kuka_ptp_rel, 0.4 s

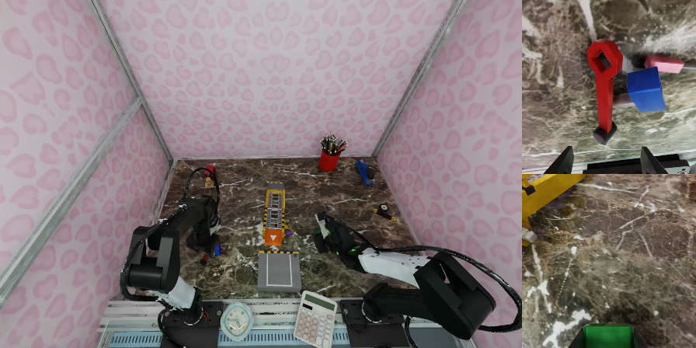R joints 30 73 18 9 8 8, 269 -168 33, 66 24 -72, 33 -94 -1, 37. L joints -7 90 54 -68 -3 12, 193 286 54, -25 8 -96, -33 -94 0, 55. Camera -122 59 876, 65 1 -76, -1 -100 -2

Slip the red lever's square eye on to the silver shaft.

R: PTP_REL {A1 -7.87, A2 8.50, A3 5.81, A4 0.71, A5 -17.21, A6 -16.31}
R: GRIP(25.4)
L: GRIP(55.4)
